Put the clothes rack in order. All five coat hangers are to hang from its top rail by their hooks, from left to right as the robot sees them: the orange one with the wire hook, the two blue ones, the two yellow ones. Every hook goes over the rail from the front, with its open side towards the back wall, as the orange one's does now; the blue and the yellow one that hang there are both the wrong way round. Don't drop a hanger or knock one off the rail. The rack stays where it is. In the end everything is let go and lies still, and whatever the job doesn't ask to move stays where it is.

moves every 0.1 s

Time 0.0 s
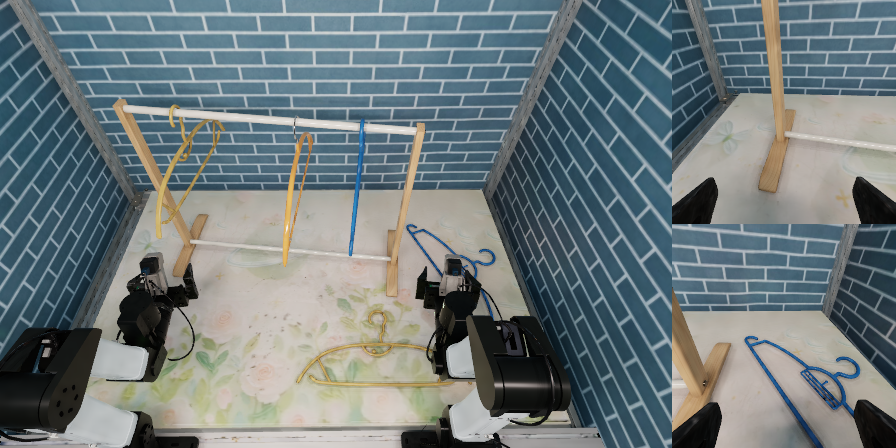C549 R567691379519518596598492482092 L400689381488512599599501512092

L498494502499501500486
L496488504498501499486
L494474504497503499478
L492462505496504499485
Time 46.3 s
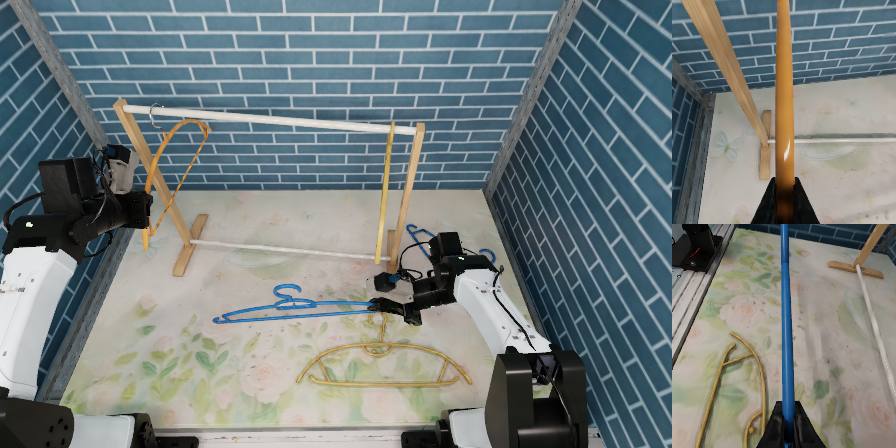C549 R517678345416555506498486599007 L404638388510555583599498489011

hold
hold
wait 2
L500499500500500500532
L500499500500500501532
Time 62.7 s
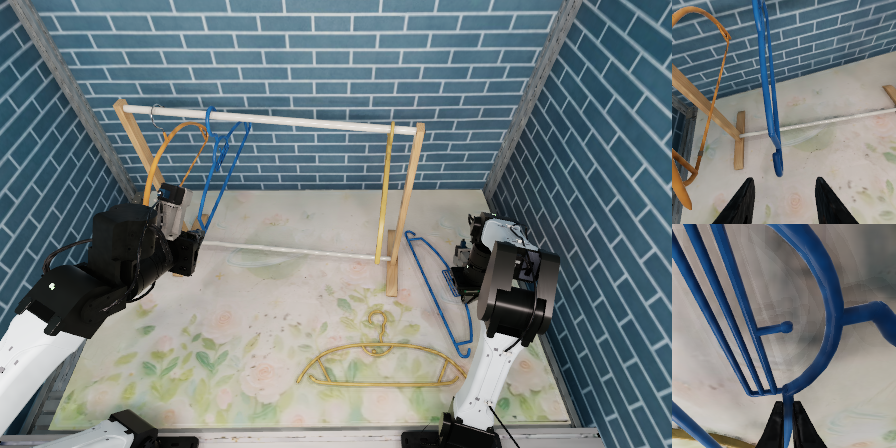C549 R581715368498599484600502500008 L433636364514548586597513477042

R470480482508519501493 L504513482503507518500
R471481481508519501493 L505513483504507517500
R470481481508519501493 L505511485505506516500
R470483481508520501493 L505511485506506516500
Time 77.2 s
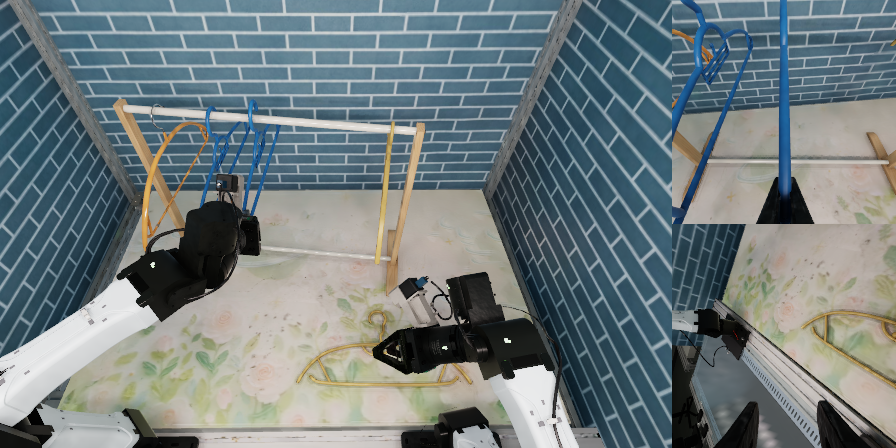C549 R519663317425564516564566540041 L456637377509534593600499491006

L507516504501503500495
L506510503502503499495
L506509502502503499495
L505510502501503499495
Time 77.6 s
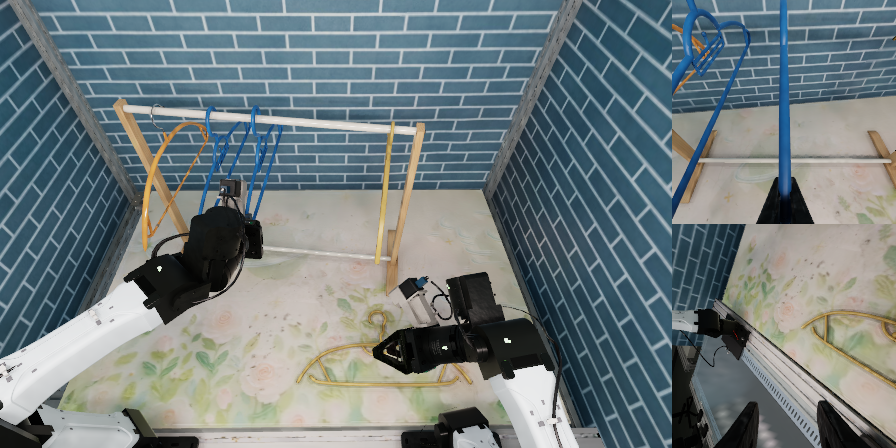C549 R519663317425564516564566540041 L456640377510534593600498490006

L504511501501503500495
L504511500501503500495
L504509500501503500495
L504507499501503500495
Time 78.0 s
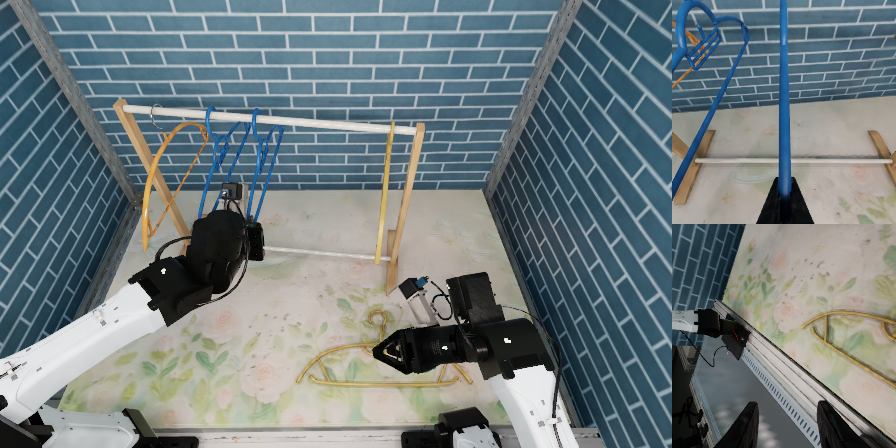C549 R519663317425564516564566540041 L457642378510534594600498490006

L503506498
L503506498
L503506498
L503506498
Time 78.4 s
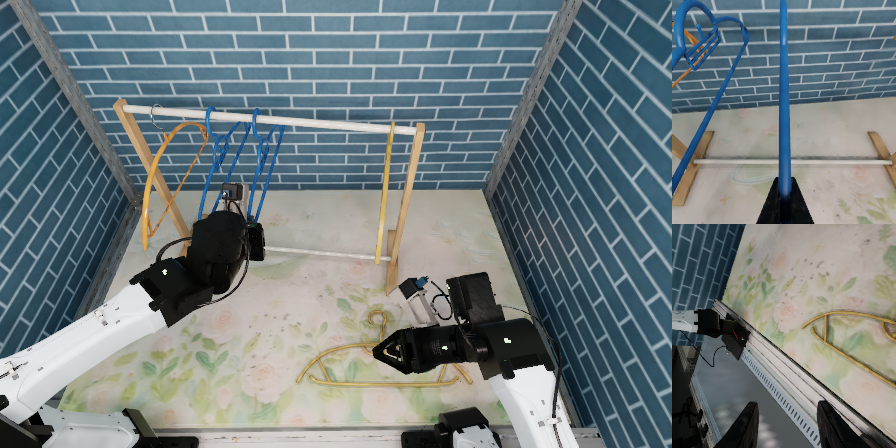C549 R519663317425564516564566540041 L457642378510533594599498490006

L502505498
L502504497
L501503498
L501503499
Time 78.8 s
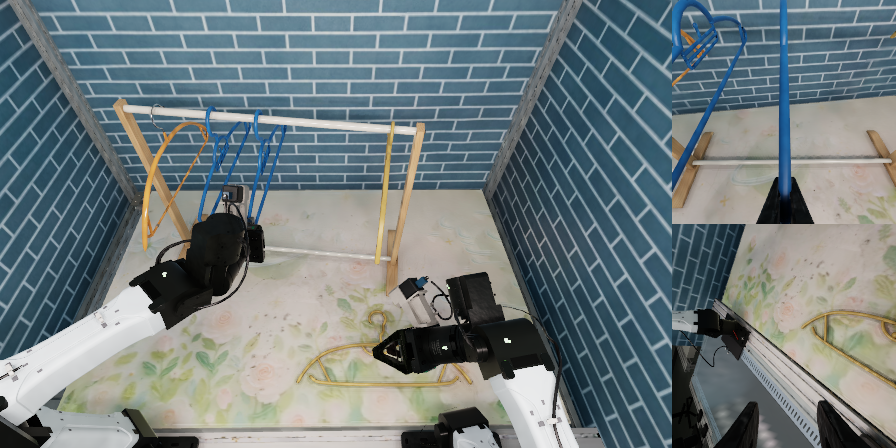C549 R519663317425564516564565540041 L457643378511532594599498489006

L501503499
L501502499
L500502499
L500502499
L500502499
L500502499
L500502499
L500502499
L500502499
L500502499
L500502499499500500537
L500502499499500500537
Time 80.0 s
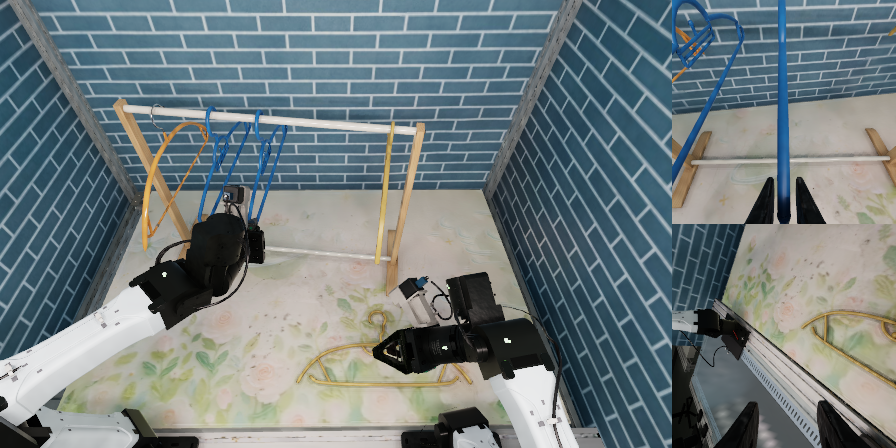C549 R519663317425564516564565540041 L457643378512533594599498488016

L499499495500499500526
L498493491
L496487479502499499500
L494481468502499499500
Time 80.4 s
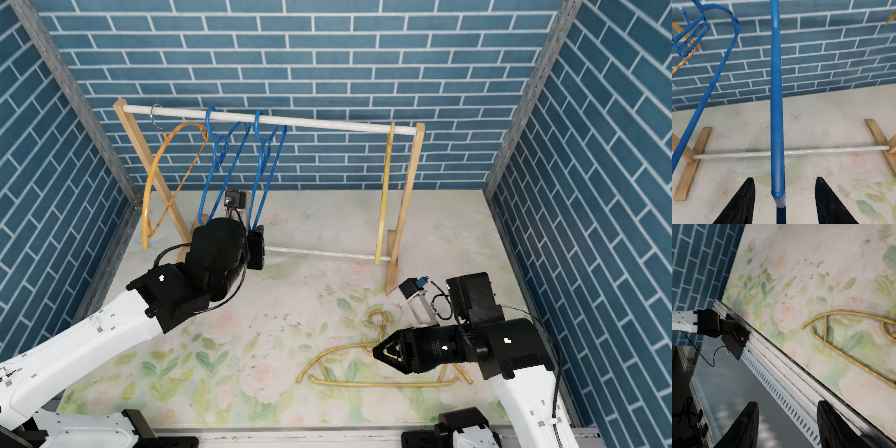C549 R519663317425564516564565540041 L458644373514536592599501485042

L495482461500502501500
L496486461497505503500
L502497466493508507500
L508504471491512510500
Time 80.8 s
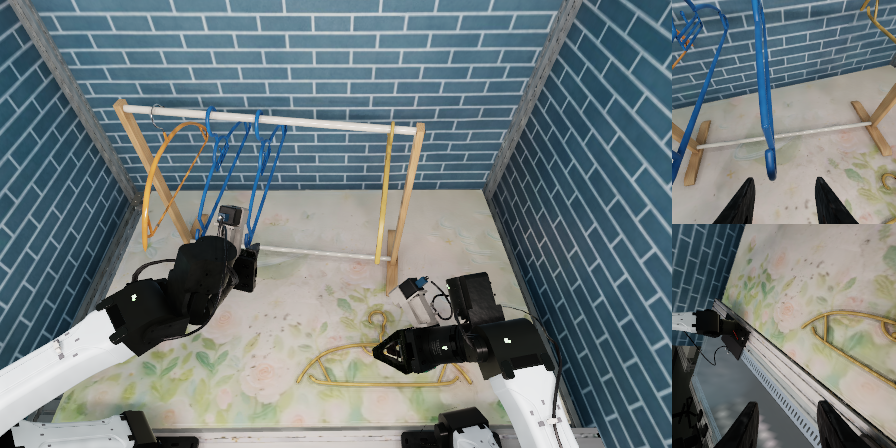C549 R519663317425564516564565540041 L458642361520541589597505476042

L517510476490515510500
L523516479489517511500
L529522483489518511500
L533526487489519511500
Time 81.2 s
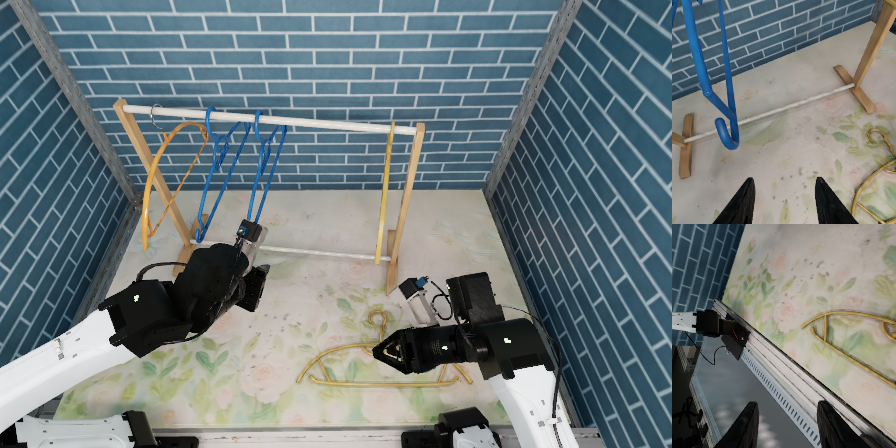C549 R519663317425564516564565540041 L464649354528555579590512459042

L525518492492514508500
L526517494493514507500
L529516495493514506500
L528512497495512504500
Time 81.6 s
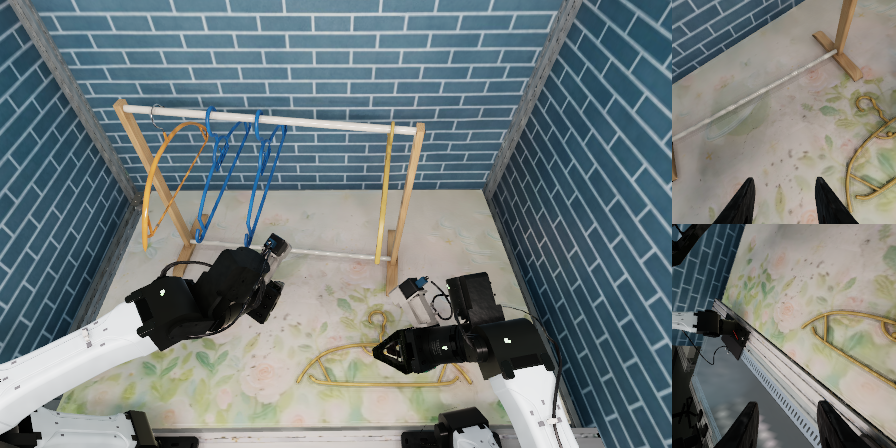C549 R519663317425564516564565540041 L471659351532566568582516446042

L530517497494513505500
L531520496493514505500
L529515498494513504500
L531518497494514504500
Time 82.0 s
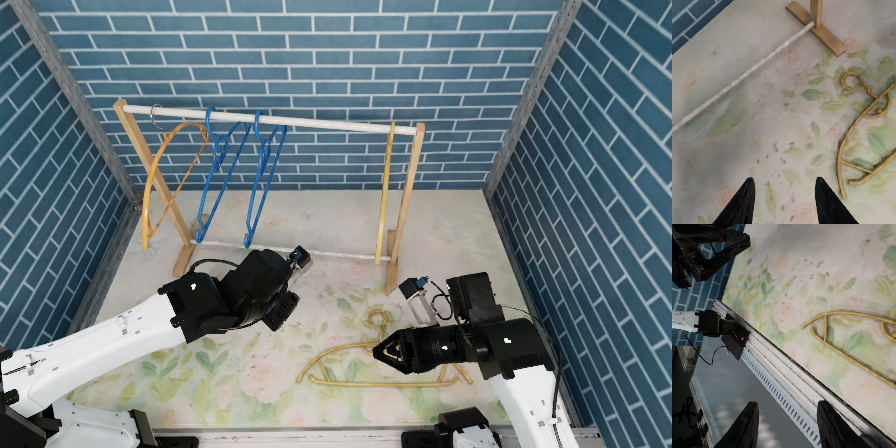C549 R519663317425564516564565540041 L477667350534574558574517435042

L532520497493515505500
L530516498495513504500
L531520498494514504500
L532522497493515505500
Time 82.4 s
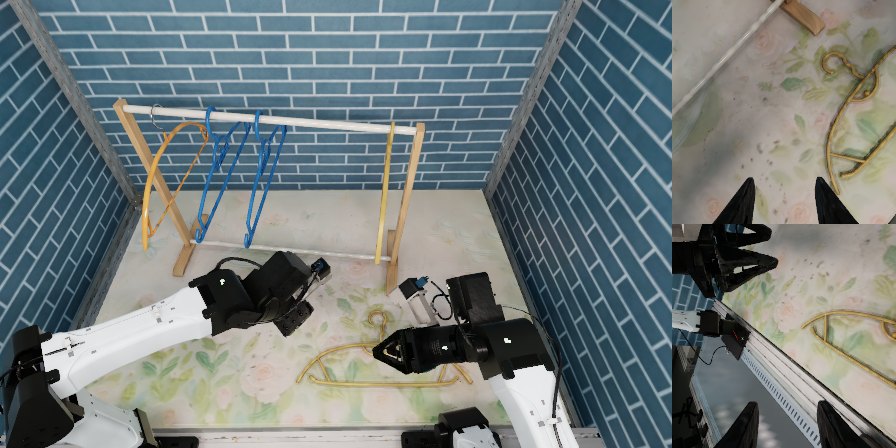C549 R519663317425564516564565540041 L484677348534582545563516424042

L529518498494513504500
L531522497494514504500
L530525495493515505500
L529521497494513504500
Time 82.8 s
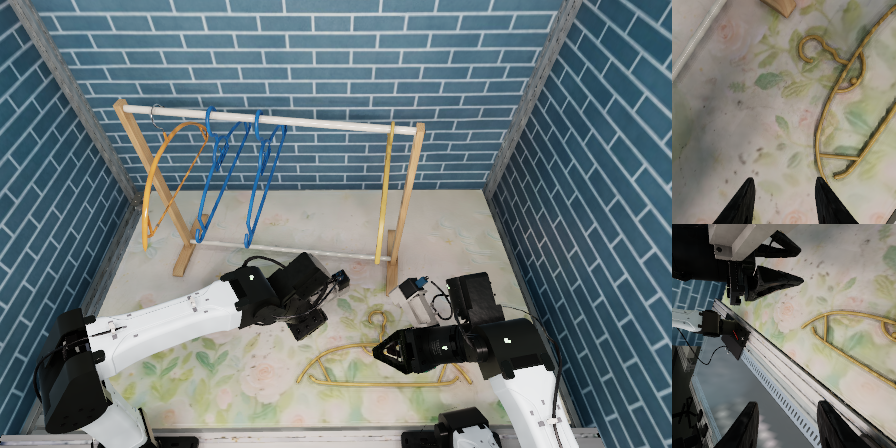C549 R519663317425564516564565540041 L491686347533588534551513415042

L529525497493514505500
L529528496493515505500
L526525497494513505500
L525527496493513505500
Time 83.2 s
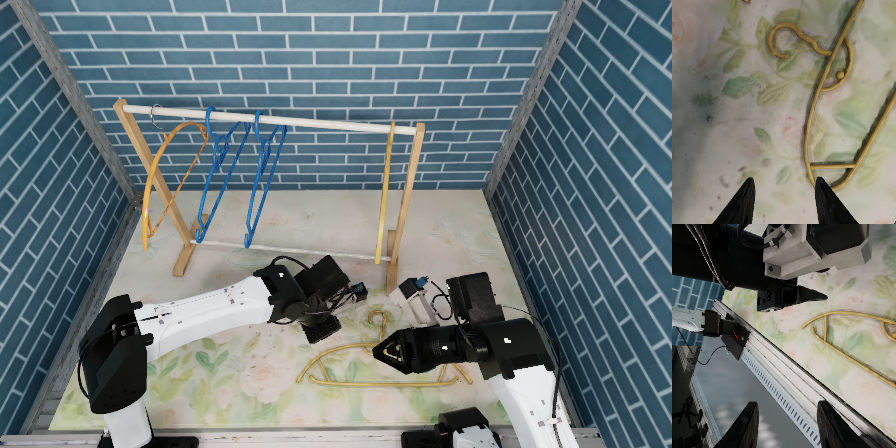C549 R519663317425564516564565540041 L497696346530593522539509408042

L522524496494513504500
L521521497494512503500
L518520496495510503500
L514512497497507502500
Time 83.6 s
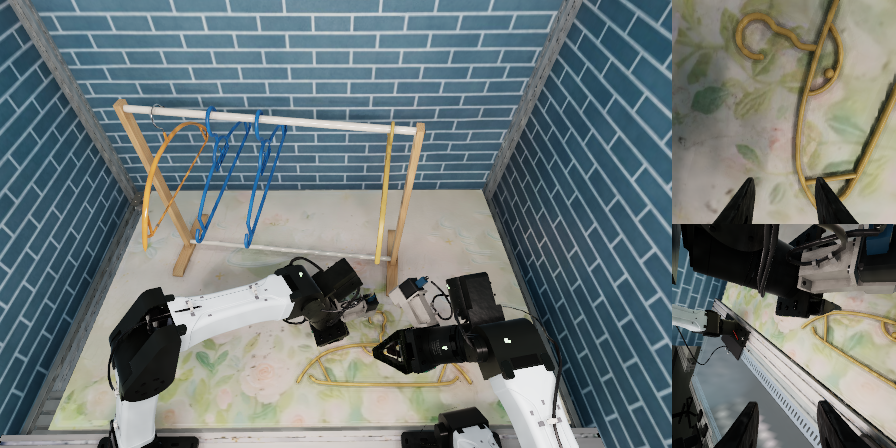C549 R519663317425564516564565540041 L502703345528595513529505405042

L513510497497506501500
L512509498497506501500
L512510500497505501500
L511512500497505502500
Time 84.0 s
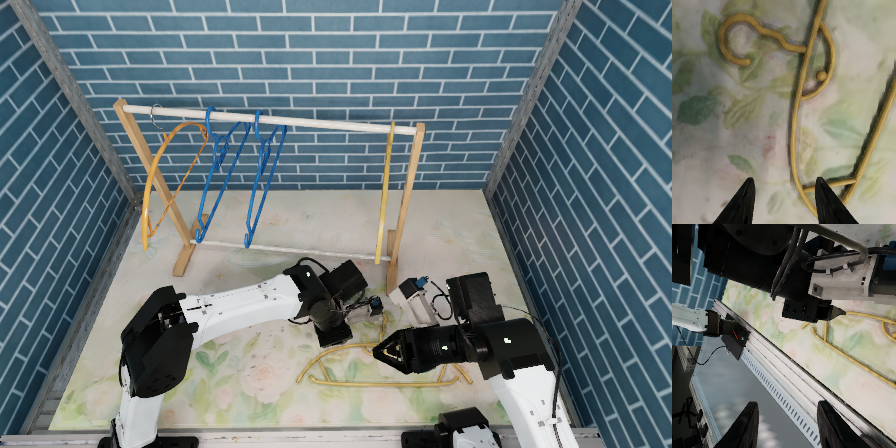C549 R519663317425564516564565540041 L503705344527596510525503403042

L510512499497504502500
L510511499498504501500
L510511499498504501500
L509508499498504501500
